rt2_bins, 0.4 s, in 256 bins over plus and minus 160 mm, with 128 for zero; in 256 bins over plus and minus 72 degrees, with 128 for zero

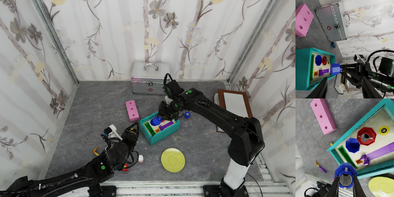R 323 -12 174, 16 44 -88, -16 -87 -46, 24. L 236 112 214, 93 -33 -14, 7 -23 97, 55. Camera -127 59 881, 63 -1 -78, -1 -100 0

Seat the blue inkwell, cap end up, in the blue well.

0 133 148 118 91 103 173 255 128 128 128 128 128 128 110
